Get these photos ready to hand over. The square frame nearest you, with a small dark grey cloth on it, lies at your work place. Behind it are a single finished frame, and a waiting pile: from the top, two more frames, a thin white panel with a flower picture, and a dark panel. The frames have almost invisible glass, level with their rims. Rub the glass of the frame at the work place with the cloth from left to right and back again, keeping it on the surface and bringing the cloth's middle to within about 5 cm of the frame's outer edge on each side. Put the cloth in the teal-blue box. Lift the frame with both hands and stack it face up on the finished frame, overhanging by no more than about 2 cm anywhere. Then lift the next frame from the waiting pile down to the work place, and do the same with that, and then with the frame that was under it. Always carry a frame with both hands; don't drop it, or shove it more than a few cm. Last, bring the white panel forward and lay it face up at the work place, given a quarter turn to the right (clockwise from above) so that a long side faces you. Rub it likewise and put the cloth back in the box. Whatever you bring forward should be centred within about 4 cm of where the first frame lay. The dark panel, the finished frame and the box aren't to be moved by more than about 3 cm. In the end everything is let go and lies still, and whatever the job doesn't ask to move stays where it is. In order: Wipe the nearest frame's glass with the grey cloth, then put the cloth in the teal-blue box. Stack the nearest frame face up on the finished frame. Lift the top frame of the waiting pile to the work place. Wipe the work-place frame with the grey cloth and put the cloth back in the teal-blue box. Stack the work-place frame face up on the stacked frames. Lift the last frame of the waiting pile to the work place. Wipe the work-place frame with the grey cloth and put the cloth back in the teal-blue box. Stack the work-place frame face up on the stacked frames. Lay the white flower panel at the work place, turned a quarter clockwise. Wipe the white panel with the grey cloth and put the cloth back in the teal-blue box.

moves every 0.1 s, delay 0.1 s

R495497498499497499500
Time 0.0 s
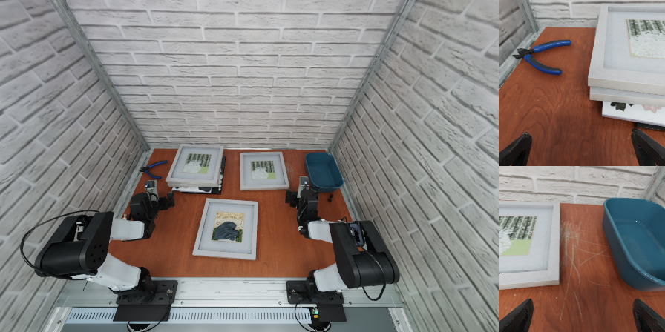C551 R560682365514542590599491489094 L395689365486545588599504513093

R491494495498494498500
R481487491496488496500
R473479487495483494500
R464478484493478492500
R459481483491475491500
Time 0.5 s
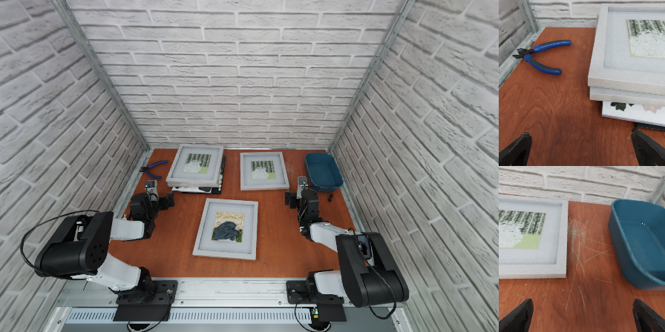C551 R557679362507545589599487499094 L395689365486545588599504513093

R458486482489474491500
R458490480488473490500
R458492478488473490500
R457493476488472490500
R457494475489473490500
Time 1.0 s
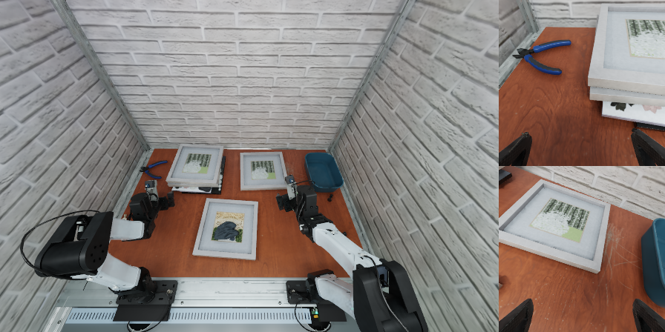C551 R542672356486555582593479530094 L395689365486545588599504513093

R457494475489473491500
R457495474490473491500
R458496474490473491500
R458498474490473491500
R458501474490473491500
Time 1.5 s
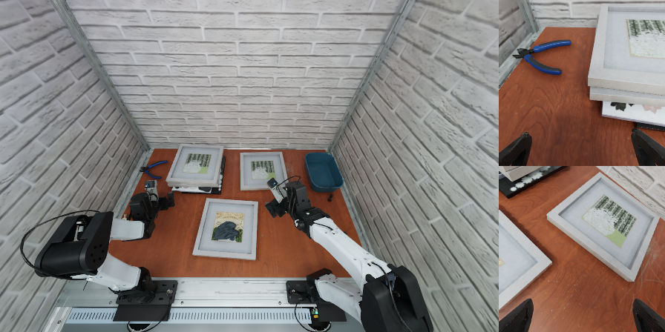C551 R526670348468567567576476561094 L395689365486545588599504513093

R458504473490474491500
R459505472489474491500
R459504472490474491500
R459503473490474492500
R460503472490473492500
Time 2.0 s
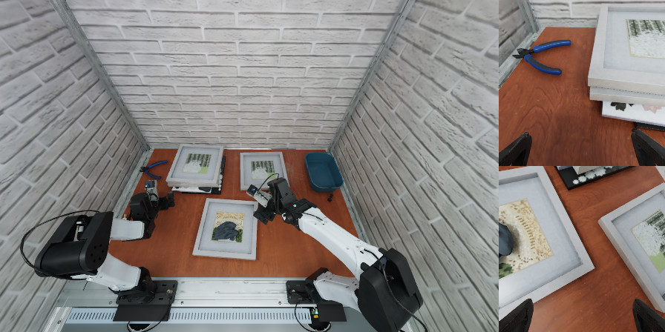C551 R509672340459579546550478584094 L395689365486545588599504513093

R460503472489473492500
R461503471489474492500
R461502470489474492500
R463503469489474492500
R467503470490476493500
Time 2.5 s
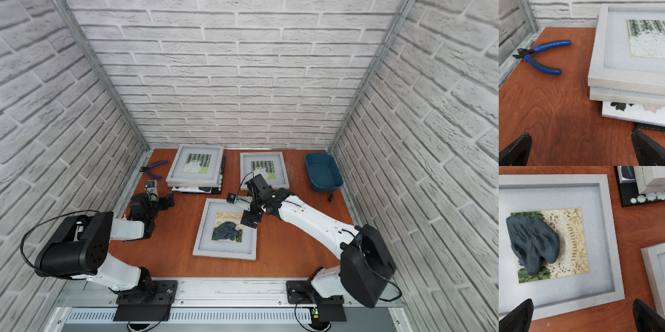C551 R493673332456587522519485597094 L395689365486545588599504513093

R476503475491480494500
R481502477492483495500
R484501479492485495500
R484500481493486496500
R486500481493488497500
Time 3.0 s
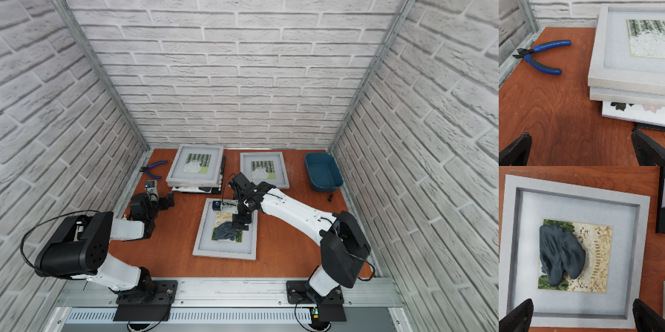C551 R483674327460591507498492600094 L395689365486545588599504513093

R489500483494490497500
R493500485495492498500
R493499487495492498500
R492499487495492498500
R490499487495492498500
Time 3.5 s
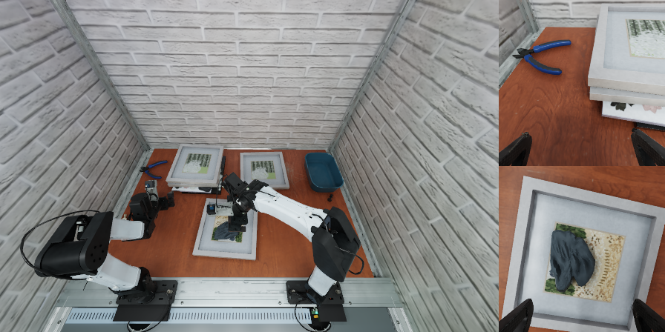C551 R480675324463593501489495599094 L395689365486545588599504513093

R490500486495492499500
R493500487495494499500
R496500489495495499500
R497499490496496500500
R497499491496496500500
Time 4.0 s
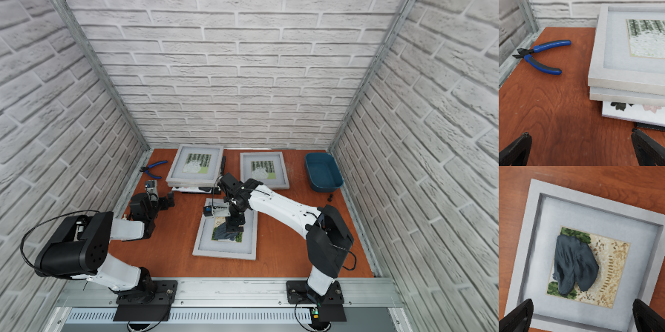C551 R478675323464593497485497599094 L395689365486545588599504513093

R497499491496497500500
R497499491497497500500
R498499492497497500500
R499499494
R499499498
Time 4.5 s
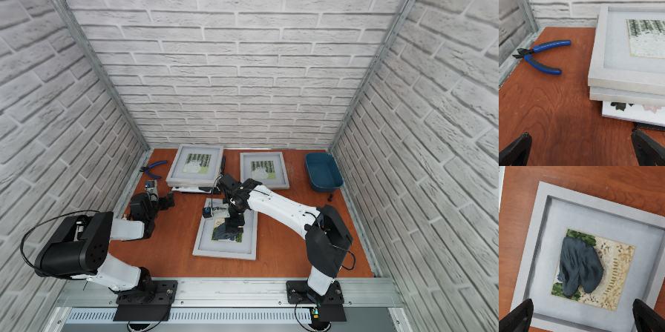C551 R477675321464593494482500598094 L395689365486545588599504513093

hold
hold
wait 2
R497507501
R494515502501502500500
R492526502
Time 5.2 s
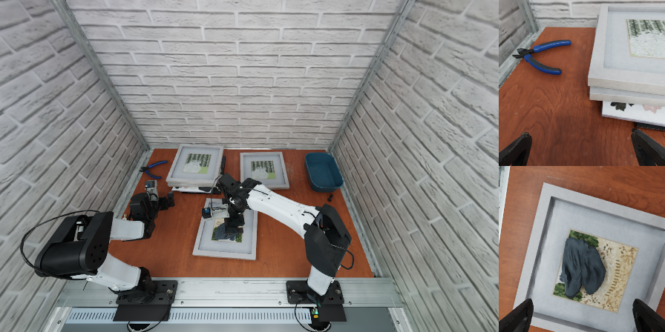C551 R476675321464593493481501598094 L395689365486545588599504513093

R493534502
R496536503
R498525504
R498519505502503501500
R498516504502503501500
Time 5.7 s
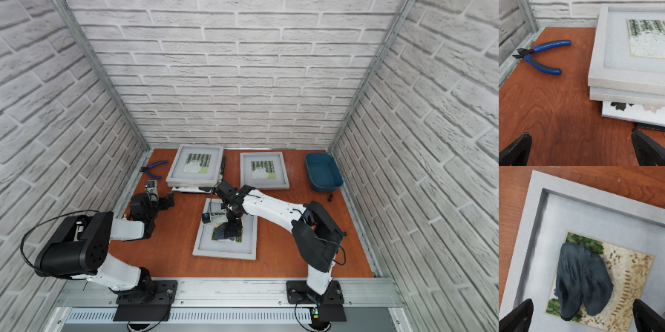C551 R475685320465593492481501598094 L395689365486545588599504513093

R500518503
R501518502
R502514502
R502513502
R502513502
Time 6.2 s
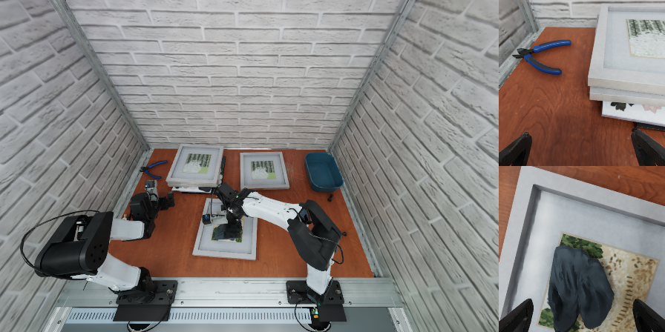C551 R474689321463593493481500598094 L395689365486545588599504513093

R503515501
R503516500
R503514501
R503510501
R503508501
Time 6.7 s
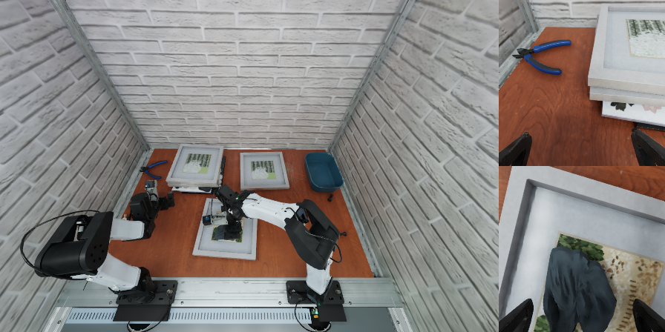C551 R473692321463593493481500598094 L395689365486545588599504513093

R504507500
R504507500
R504507500500502498495
R504505500500502498495
R503503501500502499490
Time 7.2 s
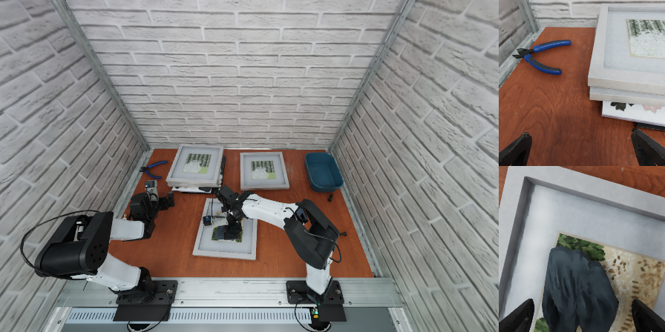C551 R474693321463593493482500598091 L395689365486545588599504513093

R502502501500501499490
R501501501501501499490
R500500502501500500490
R500500501500500500490
R500500501500500500490
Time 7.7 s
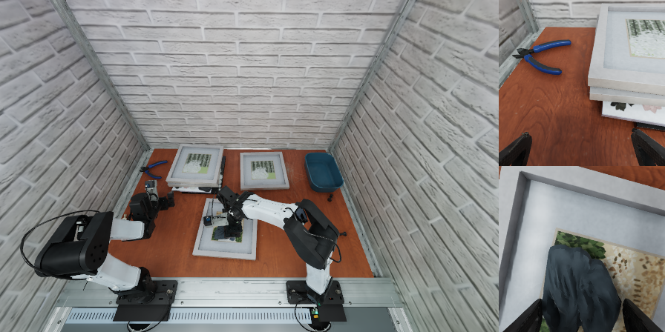C551 R474694321464593494483500599075 L395689365486545588599504513093

R500500501500500500490
R500500501500500500495
R500500501500500500495
R500500501500500500495
R500500500500500500505
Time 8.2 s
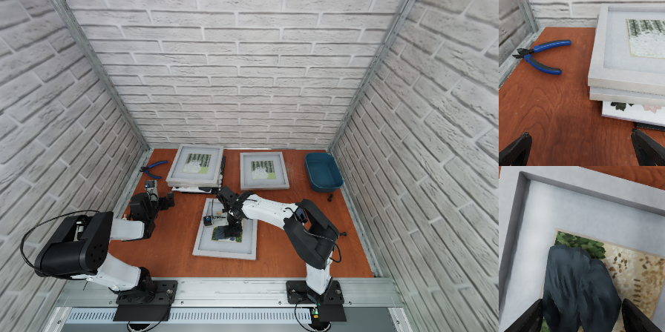C551 R474694321464593494483500599074 L395689365486545588599504513093

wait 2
R499494501500502500500
R498487501500504500500
R495485502500512500500
R491483503500518501500
R487483503501523502500
R484483504502525503500
R483483506502527503500
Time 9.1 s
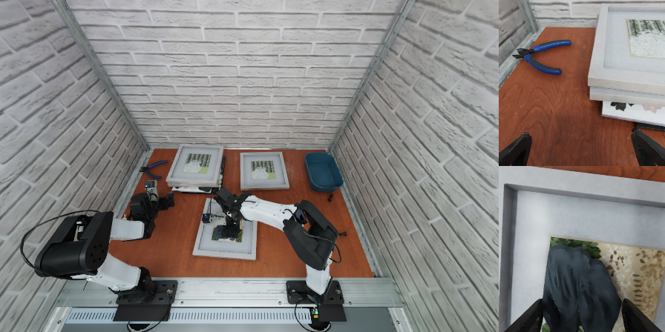C551 R473694321466594497499503600074 L395689365486545588599504513093

R484483508503529504500
R484484510503530504500
R484484511503531504500
R483484511503530504500
R481484511503530505500
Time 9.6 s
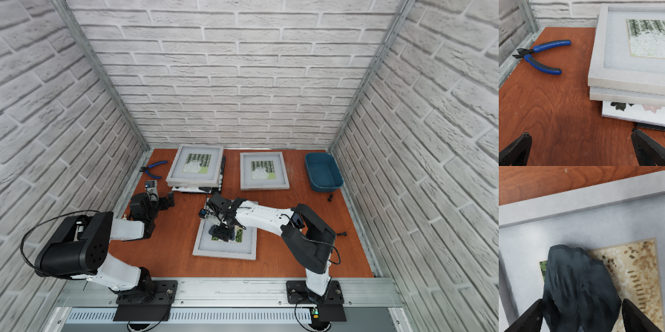C551 R469693322469595509531501595074 L395689365486545588599504513093

R481487511503530505500
R482490510502530504500
R484491510502530503500
R484491510502531503500
R486490508502531503500
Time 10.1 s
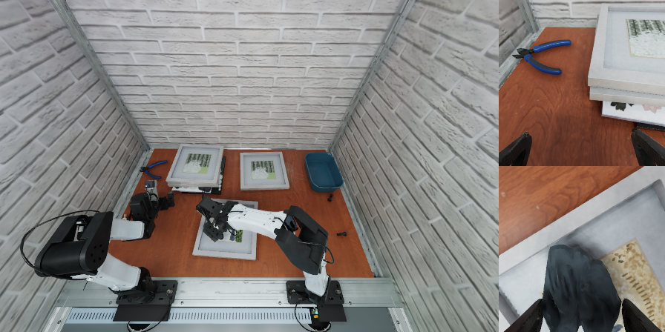C551 R463692324472594520561501579074 L395689365486545588599504513093

R488492507502531502500
R489492507502530502500
R490492507502530501500
R491492507502530501500
R492492507502530501500
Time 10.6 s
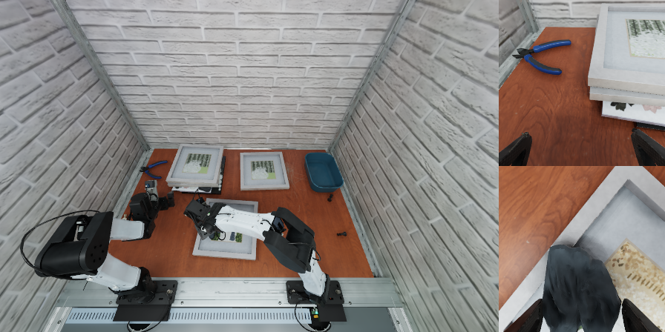C551 R458691326480594529584501554074 L395689365486545588599504513093

R493493506502531500500
R494493505502531500500
R495493505502530500500
R497493504502530499500
R497494504502530499500
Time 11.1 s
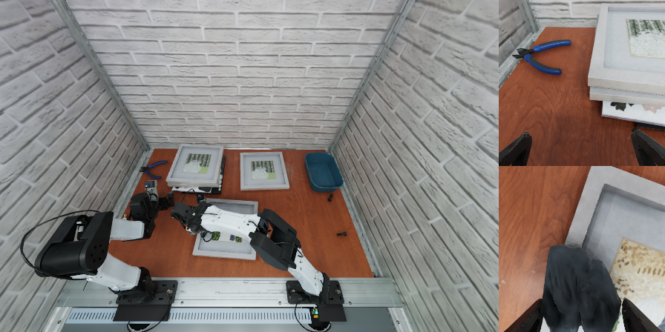C551 R453691328491594534598502522074 L395689365486545588599504513093

R498495503502530498500
R500499502502529498500
R502501501502527497500
R505500501502521497500
R508500500502514496500
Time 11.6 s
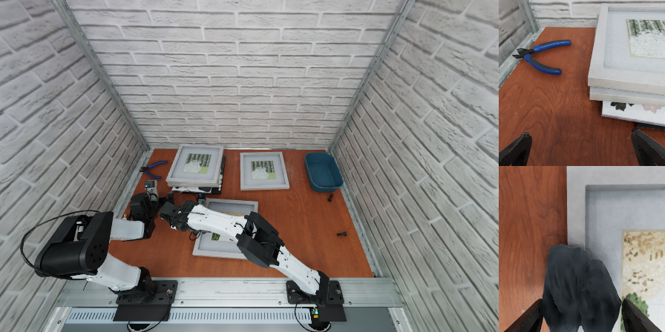C551 R448693329501594535599503489074 L395689365486545588599504513093

R509500500503509496500
R507501500503506497500
R505504501503504497500
R504505500503503497500
R504505500502502497500
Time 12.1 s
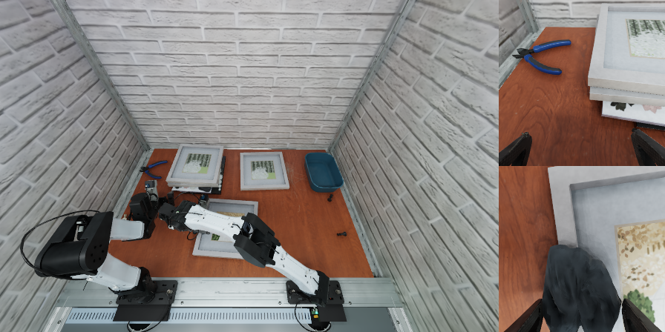C551 R449694330505594535598503479074 L395689365486545588599504513093

R504505500502501497500
R504505500502501497500
R504505500502501497500
R504505500501501497500
R504505499501501497500
R504505500501500497500
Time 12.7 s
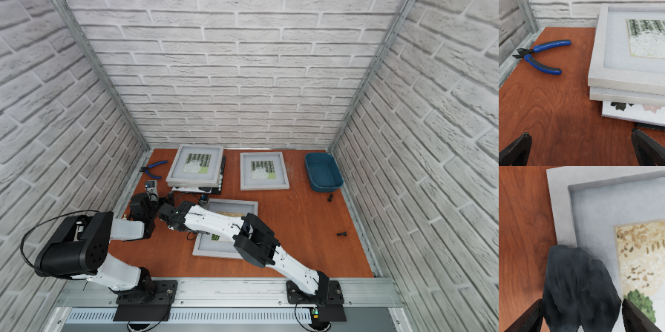C551 R449694330505593536597503478074 L395689365486545588599504513093

R503505500501500497500
R503505500
R503504500
R503504500
R503504500
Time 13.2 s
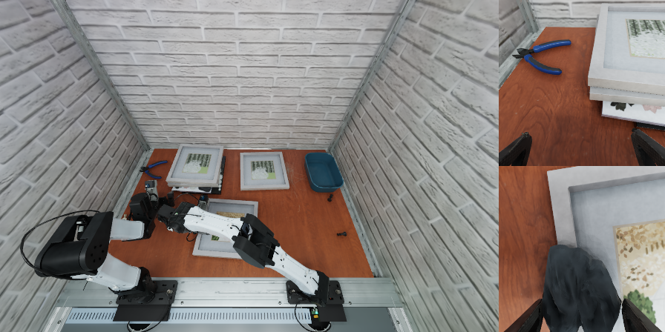C551 R449694330506593537597503478074 L395689365486545588599504513093

R503504500
R514504499
R526505498
R540505497
R550506495496500497500
R550507496496500497500
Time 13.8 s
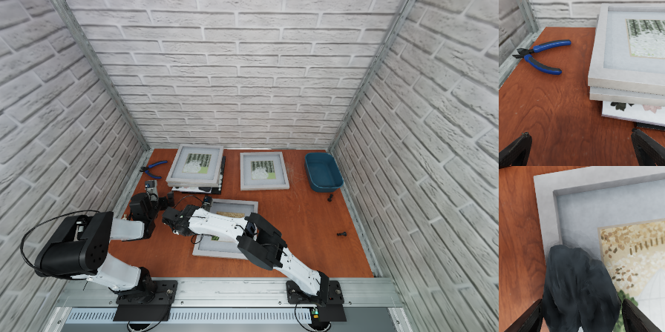C551 R455693328506591540597504478074 L395689365486545588599504513093

R550506497496500498500
R550506496495499499500
R551506495495499499500
R551506495495499499500
R551506494494499499500
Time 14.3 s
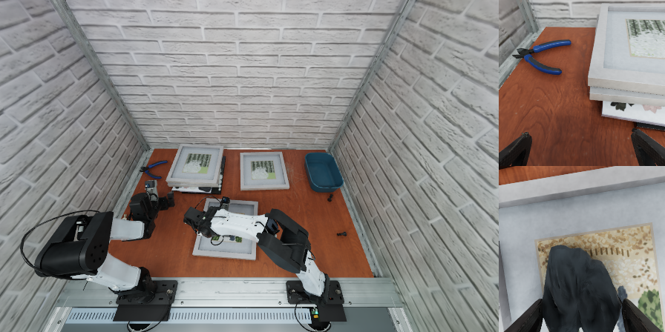C551 R473694328507591541597503477074 L395689365486545588599504513093

R551506493494499498500
R552506492494498498500
R552506491494498498500
R552506490494498498500
R548506490494498499500
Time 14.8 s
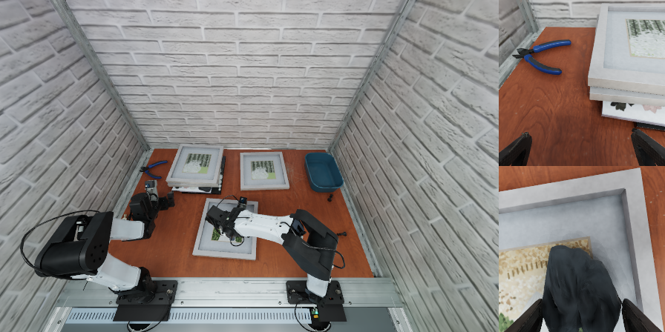C551 R491694328507590542597503476074 L395689365486545588599504513093

R544506489493498499500
R531505489493498499500
R519505489493497499500
R498505490493497499500
R484504490494497500500
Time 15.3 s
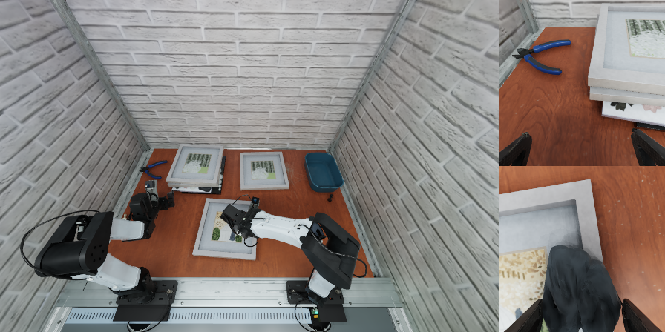C551 R502694328509590542597502476074 L395689365486545588599504513093

R470504492494498500500
R459504493494498502500
R451504492494498503500
R465504489494498504500
R466504489494498503500
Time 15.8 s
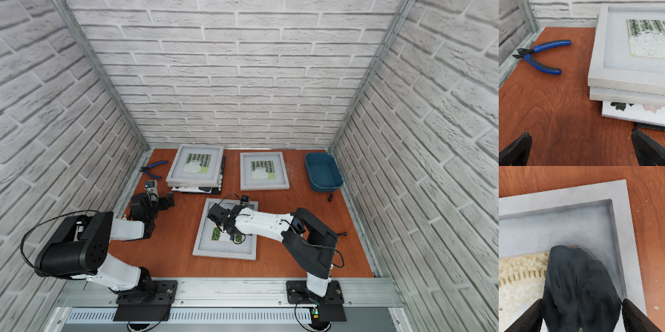C551 R491694330512590542597499476074 L395689365486545588599504513093

R463504489493498503500
R452503491494498503500
R462504489494497504500
R465504488493498503500
R465503489493498502500
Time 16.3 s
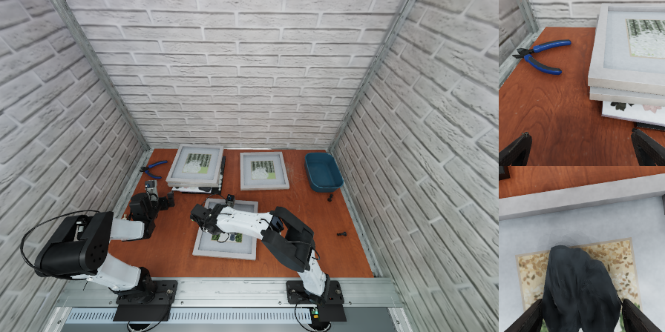C551 R477694331511590542597500476074 L395689365486545588599504513093

R454503490493498503500
R464504488494497503500
R467503488493498502500
R464503489493498502500
R453503490494498502500
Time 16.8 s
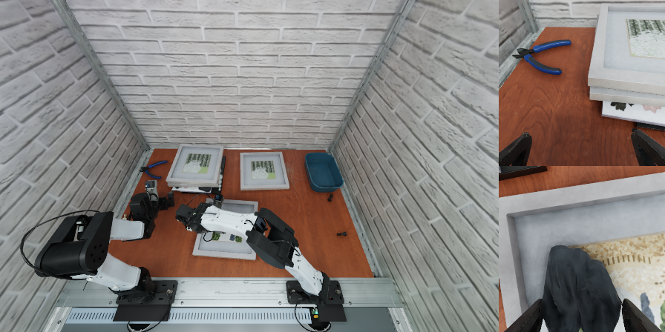C551 R464694332511590542597500475074 L395689365486545588599504513093

R466504488494498502500
R472503486493498501500
R473503488493499501500
R476503489493499502500
R486503487493498502500
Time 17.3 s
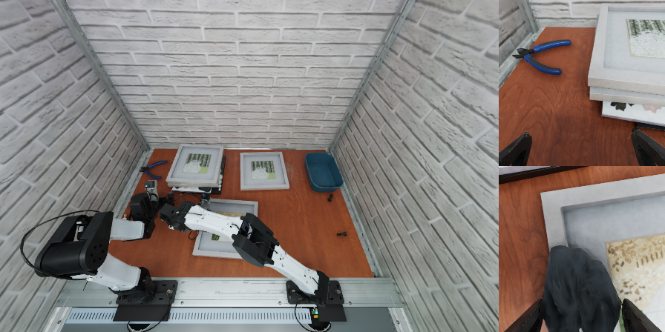C551 R450694333510590542597500476074 L395689365486545588599504513093

R497491486493498501500
R497478487493498502500
R509471493494498502500
R522467500496497502500
R525466505497498503500
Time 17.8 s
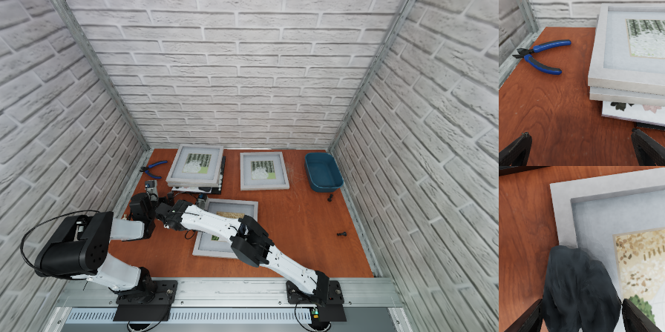C551 R449693332511592538597498477074 L395689365486545588599504513093

R530463511498497505500
R529464520500497508500
R533465522501496508500
R516464519502496511500
R513464519503495512500
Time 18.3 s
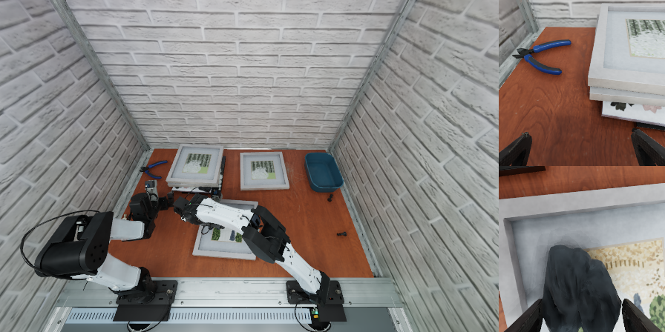C551 R467692335517593534597490477074 L395689365486545588599504513093

R517467520503495511500
R526469519503494509500
R517468517503495510500
R517467521504496510500
R519468521504495510500
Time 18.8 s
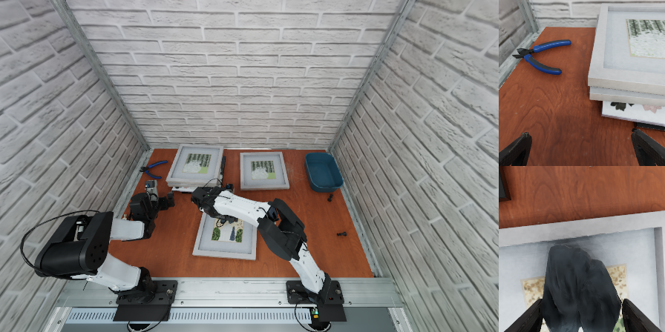C551 R479690341516593533597491478074 L395689365486545588599504513093

R526469521504494509500
R518469517504495509500
R519468520504495509500
R520469521505494510500
R527471520504494509500
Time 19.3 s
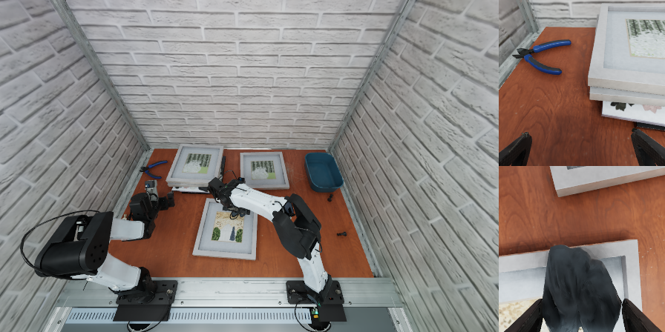C551 R491688347515593533598492480074 L395689365486545588599504513093

R519471517505495509500
R518470521506495509500
R521471521506494508500
R527471522505493508500
R520471519505494508500
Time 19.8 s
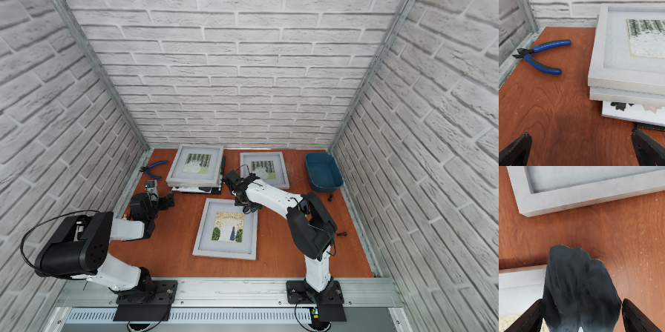C551 R504687352513594532598492481074 L395689365486545588599504513093

R520470520506494508500
R521471520506493508500
R526472521506493508500
R520472519507494507500
R521471521508494507500
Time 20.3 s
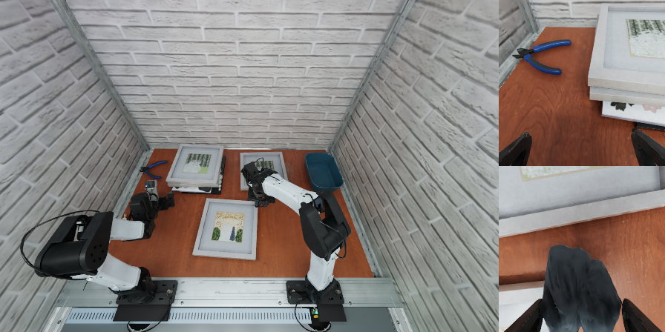C551 R518686358512595530598493482074 L395689365486545588599504513093

R522471521508493507500
R525471522508492507500
R521470520508494507500
R516470519508493506500
R511471517508493506500
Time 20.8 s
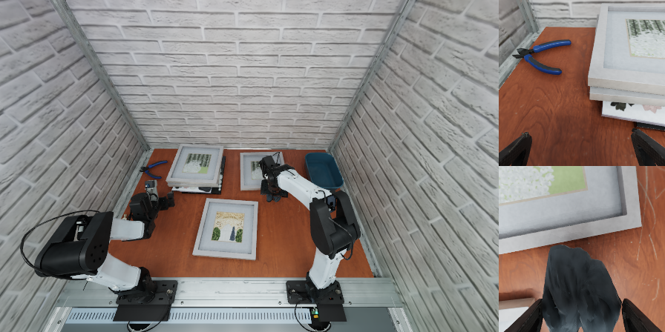C551 R531685363511595529598494483074 L395689365486545588599504513093

R508470517509493506500
R508469517510494507500
R506469517510495507500
R503468516510495506500
R501468515510495506500
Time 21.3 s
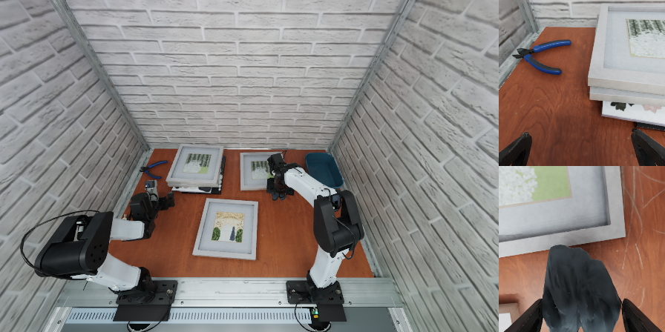C551 R537686365510596528599494487074 L395689365486545588599504513093

R500468516511496506500
R501467517511496506500
R502467517511496506500
R499467517511496506500
R496467516511497506500
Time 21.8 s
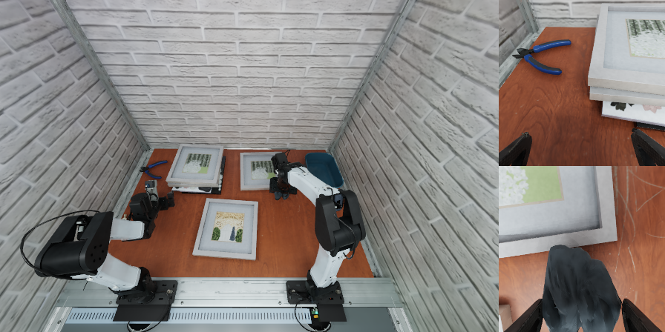C551 R540686366509596527599494488074 L395689365486545588599504513093

R494467515511497506500
R493467515511497506500
R493468514511497506500
R493468514511497506500
R495470512510498505500
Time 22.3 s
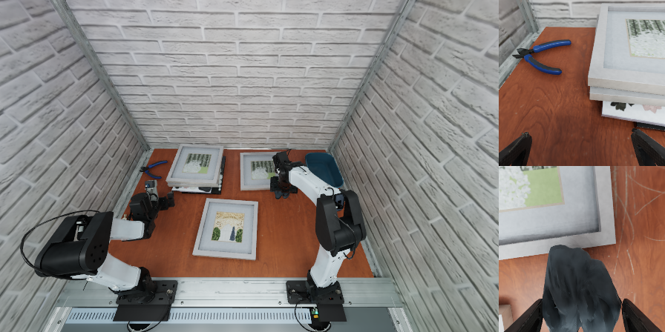C551 R540684367507595529599496489074 L395689365486545588599504513093

R497476510508498504500
R498487506505499502500
R499499502
R500505499
R500505498
